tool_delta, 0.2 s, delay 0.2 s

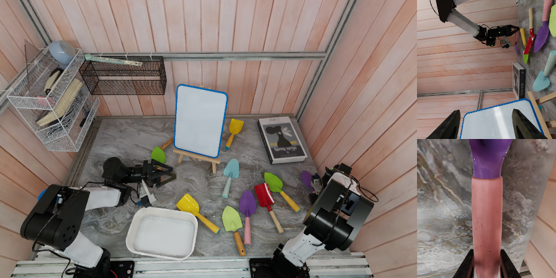R 457 851 328, 18 98 -3, 98 -18 2, 24. L -128 666 386, 100 -5 1, 5 99 12, 59. Camera 876, 0 77 63, 100 0 0

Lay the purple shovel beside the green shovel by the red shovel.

R507504504498503501496 L500500500500500500501
